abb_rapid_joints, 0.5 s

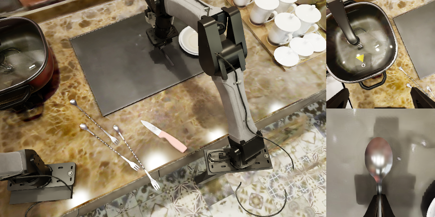R joints 25 137 119 -62 0 1, 456 -96 46, 14 8 -99, 40 -92 -2, 7. L joints 12 77 100 -85 6 12, 277 355 315, 46 1 -89, -2 -100 -2, 92. Camera -107 -54 713, 40 -4 -91, -9 -100 0
T_ROB_R: MoveAbsJ [24.7,136.6,118.6,-62.2,-0.3,0.9], vmax, fine, tool0;
T_ROB_R: g_MoveTo 6.8;
T_ROB_L: MoveAbsJ [11.9,77.4,99.8,-84.9,5.7,12.0], vmax, fine, tool0;
T_ROB_L: g_MoveTo 92.0;

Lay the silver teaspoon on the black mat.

T_ROB_R: MoveAbsJ [23.9,138.2,115.2,-58.4,0.5,1.5], vmax, fine, tool0;
T_ROB_R: g_MoveTo 0.0;
